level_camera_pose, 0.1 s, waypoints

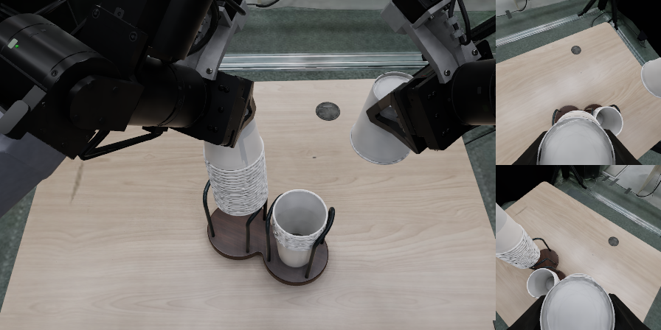R 151 387 346, -46 68 56, 77 0 63, 59. L -35 394 348, 39 74 55, 87 -10 -48, 51. Camera 718, -2 83 56, 100 3 0
R538597336454568556577500563059 L491598337539574555587490452051

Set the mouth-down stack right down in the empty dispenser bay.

R538597336454569556577500563058 L491599340531571563590499457047
